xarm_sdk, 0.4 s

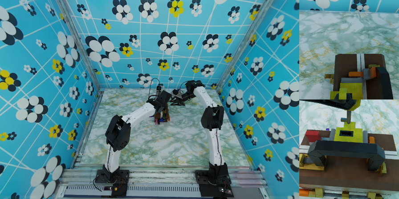R 471 -90 143, -7 84 -54, 100 9 1, 28. L 453 21 186, 76 1 -64, 0 -100 -1, 7. Camera -118 69 883, 64 1 -77, 1 -100 -1
right.set_servo_cartesian([470.8, -90.4, 142.9, 178.7, -57.4, 96.2])
right.set_gripper_position(259)
left.set_servo_cartesian([453.3, 20.8, 185.9, -178.8, -49.9, -0.7])
left.set_gripper_position(60)

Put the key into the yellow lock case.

right.set_servo_cartesian([468.7, -89.9, 145.9, 179.3, -57.7, 95.7])
right.set_gripper_position(267)
left.set_servo_cartesian([455.2, 18.3, 184.5, -182.3, -51.6, 2.0])
left.set_gripper_position(0)
